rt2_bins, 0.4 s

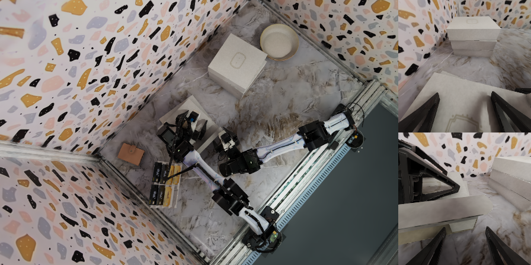R 405 91 59, 91 -30 -30, -30 -95 2, 69. L 524 102 101, 15 -89 -43, -99 -16 -1, 90. Camera 367 282 1164, 10 -13 -99, -79 -62 0

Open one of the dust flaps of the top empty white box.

0 127 114 128 128 127 130 66 128 128 128 128 128 128 12
